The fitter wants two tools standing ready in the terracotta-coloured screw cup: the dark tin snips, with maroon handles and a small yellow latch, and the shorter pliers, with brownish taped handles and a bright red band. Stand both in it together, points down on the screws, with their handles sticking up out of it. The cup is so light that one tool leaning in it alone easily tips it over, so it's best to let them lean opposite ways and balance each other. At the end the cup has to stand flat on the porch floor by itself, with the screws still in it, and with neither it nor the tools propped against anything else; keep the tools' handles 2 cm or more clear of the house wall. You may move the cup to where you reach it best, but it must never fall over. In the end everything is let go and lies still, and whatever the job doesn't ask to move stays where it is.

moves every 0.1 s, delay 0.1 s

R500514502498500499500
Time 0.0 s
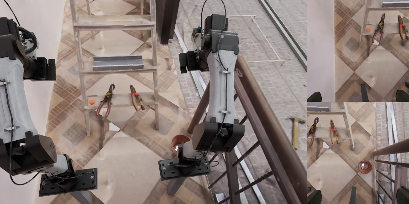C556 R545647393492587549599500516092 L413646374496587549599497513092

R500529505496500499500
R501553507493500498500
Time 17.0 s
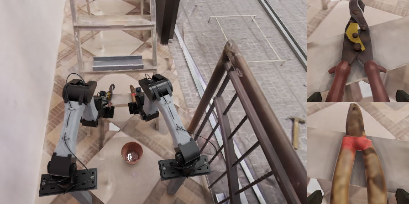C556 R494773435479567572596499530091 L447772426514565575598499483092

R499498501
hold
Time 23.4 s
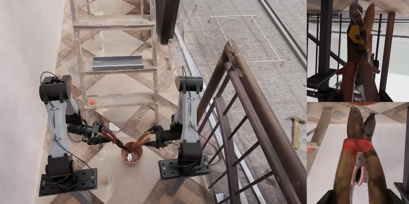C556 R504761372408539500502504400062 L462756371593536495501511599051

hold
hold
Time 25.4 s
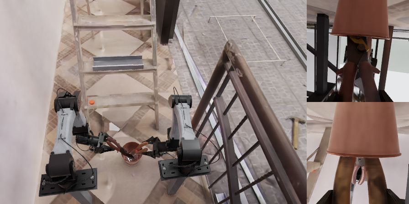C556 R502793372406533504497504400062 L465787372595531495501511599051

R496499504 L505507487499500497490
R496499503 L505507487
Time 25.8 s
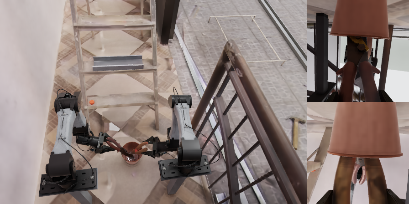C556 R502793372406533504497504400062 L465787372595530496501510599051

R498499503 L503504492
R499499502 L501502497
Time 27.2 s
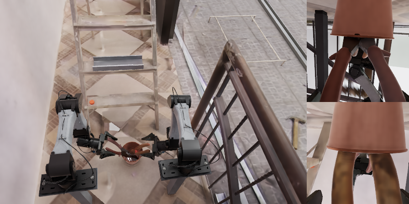C556 R501791373404529503498505400091 L466788370596527497501509600091

R502497504501500498500 L498495501500501502500
R503489510504500499500 L497488507
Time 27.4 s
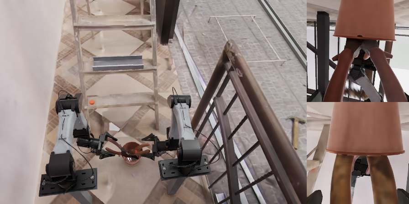C556 R501792372405531503498503400091 L466788369596528496501511599091

R506474511505500499500 L493474509503500502500
R509460511505500499500 L489461513504500502500
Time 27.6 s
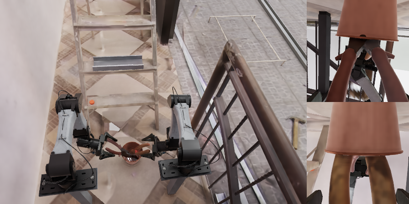C556 R501791372405531502499502400091 L466787368596528495502512599091

R512453509506500497500 L486452515505500503500
R515453508507501496500 L483452516508499505500
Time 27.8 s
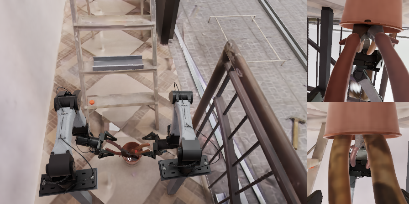C556 R502785372405532501499500400091 L465781369595529493503514599091

R516455505507500492500 L481453513508499508500
R518456503506500490500 L480454510507500510500
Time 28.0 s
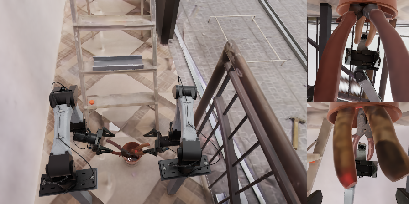C556 R504777373406534501499500400091 L463773370595532495502512599091

R519458502505499485500 L479457511507500515500
R521461503505500482500 L477459511507499518500
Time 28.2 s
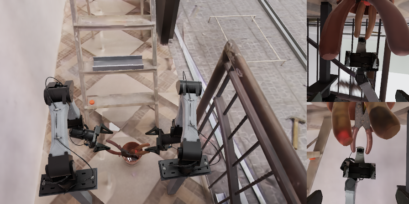C556 R506769372408539501499499400091 L461765371593537495502508600091

R519469502504500481500 L479466510504498519500
R518478501502500481500 L481474508503498518500
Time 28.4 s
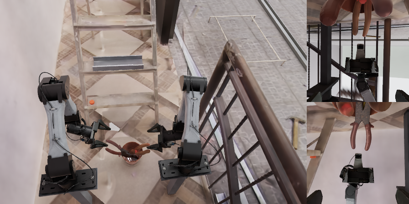C556 R509762372412547501499501400091 L458758372589545497502503600091

R513489500500500487500 L486487505500498513500
R509497501500501492500 L490494503499498507500
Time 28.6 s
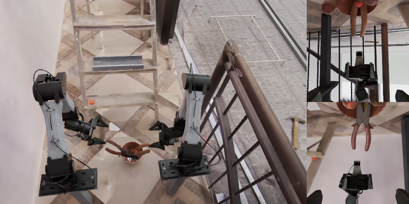C556 R511758372416554501500501400091 L456754373585552498501502600091

R506500501501501496500 L493498504500498504500
R504499500 L495497504501498502500
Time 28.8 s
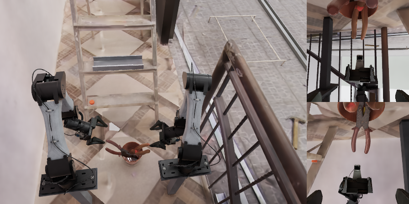C556 R512759372418557500500501400091 L455754373583555497501503600091

R504497499 L495496506
R503497500 L495495507502498501500
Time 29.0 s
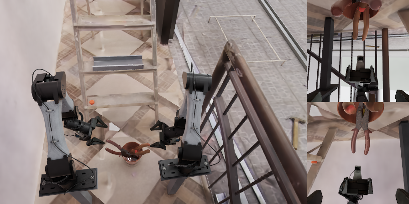C556 R512759372418558500500501400091 L455754372583556497501504600091

R503497502 L496495507502498501500
R502498502 L497497505
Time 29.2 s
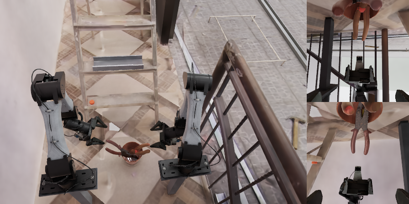C556 R512759372419558501500501400091 L455754372583556497500504600091

R501498501 L499498502
hold
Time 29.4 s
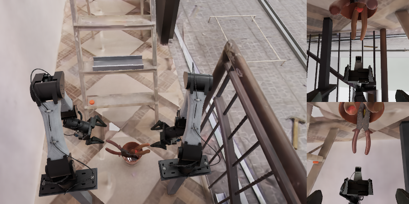C556 R513758372419558502499501400091 L454753373583556498499504600091

hold
hold
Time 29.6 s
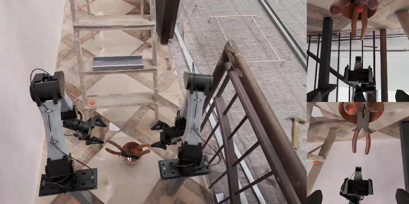C556 R513758372419558502499501400091 L454753373583556498499504600091

hold
hold
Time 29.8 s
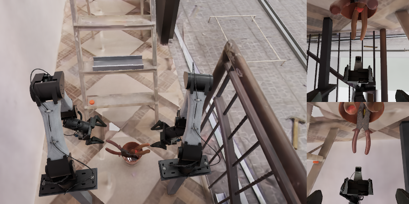C556 R513758372419558502499502400091 L454753373583556498499504600091

hold
hold
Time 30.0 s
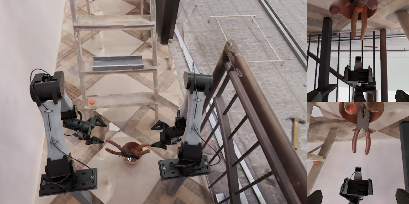C556 R513758372419558502499502400091 L454753373583556499499504600091

hold
hold
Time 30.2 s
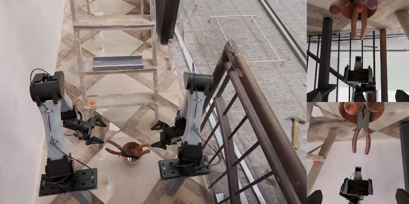C556 R513758372419558502499502400091 L454753373583556499499504600091

hold
hold
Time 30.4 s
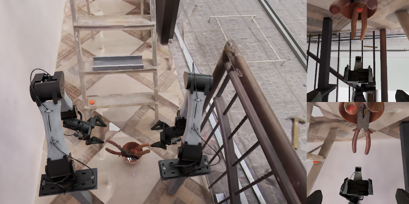C556 R513758372419558502499502400091 L454753373583556499499504600091

hold
hold
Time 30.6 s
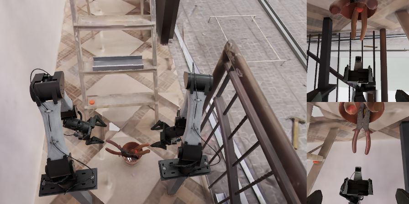C556 R513758372419558502499502400091 L454753373583556499499504600091

hold
hold
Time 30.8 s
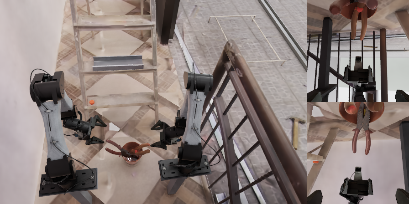C556 R513758372419558502499502400091 L454753373583556499499504600091

done
